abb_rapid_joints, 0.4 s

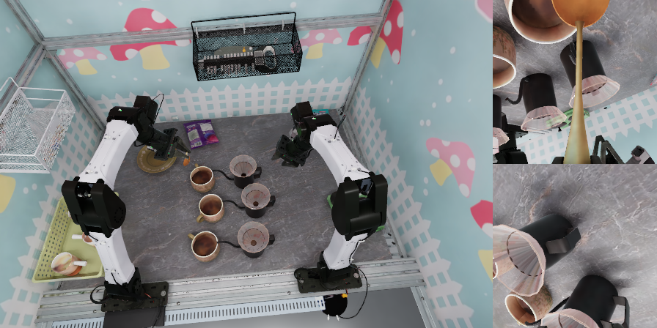R joints 8 99 89 -64 -22 35, 361 -189 180, 18 41 -89, -36 -82 -45, 39. L joints -12 115 115 -78 37 -79, 390 122 219, 3 -63 -78, 90 -33 29, 16. Camera -137 -48 933, 55 -3 -84, -8 -100 -2
T_ROB_R: MoveAbsJ [8.1,99.0,88.6,-64.2,-22.2,34.9], vmax, fine, tool0;
T_ROB_R: g_MoveTo 39.5;
T_ROB_L: MoveAbsJ [-11.7,115.2,114.7,-78.4,37.3,-79.5], vmax, fine, tool0;
T_ROB_L: g_MoveTo 16.4;

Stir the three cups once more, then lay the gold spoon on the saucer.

T_ROB_L: MoveAbsJ [-8.8,114.5,109.7,-75.4,26.7,-55.8], vmax, fine, tool0;
T_ROB_L: g_MoveTo 0.0;
